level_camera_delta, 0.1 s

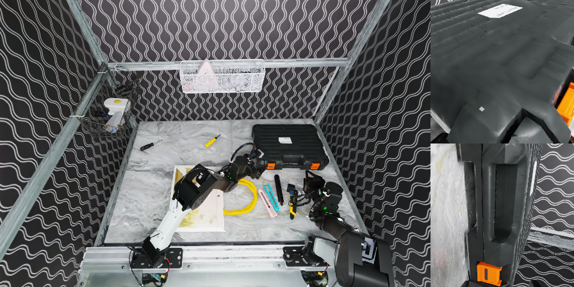R 405 809 432, 0 34 94, -4 -94 34, 43. L 210 850 538, 77 27 58, 60 0 -80, 78. Camera 902, -2 79 61, 100 2 0

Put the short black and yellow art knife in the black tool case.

R500500500500500500501 L496487500501500505514
